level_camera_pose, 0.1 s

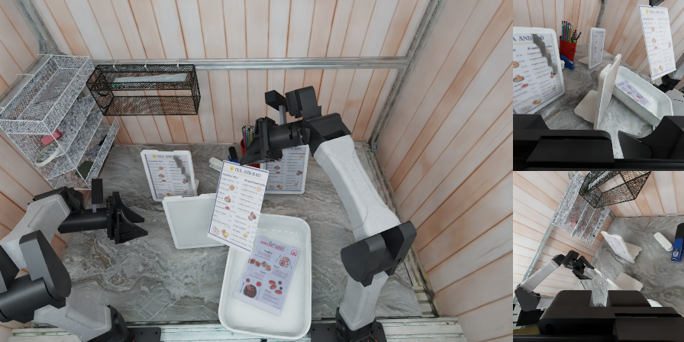R -36 524 454, -87 46 21, 49 72 49, 0. L -344 728 383, 87 37 33, 46 -34 -82, 63. Camera 877, -1 78 63, 100 1 0
R491631363413546521549572549000 L414682346587537533546466418063

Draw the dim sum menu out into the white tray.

R497637359421556524561569538000 L412680346584536539551471419064
